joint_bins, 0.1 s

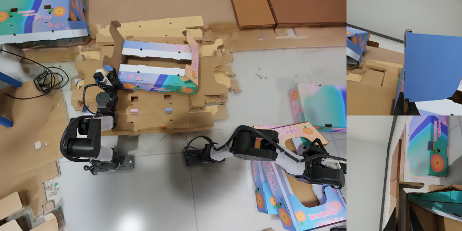R joints -112 101 68 -6 -67 40, -11 -677 220, 74 -63 -24, -33 -4 -94, 13. L joints -7 86 21 73 -1 -17, 399 186 228, 99 -10 14, -14 -94 30, 3. Camera -151 -29 1017, 36 -6 -93, -8 -100 3

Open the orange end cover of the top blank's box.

128 128 128 128 128 128 35 128 128 128 128 128 128 0
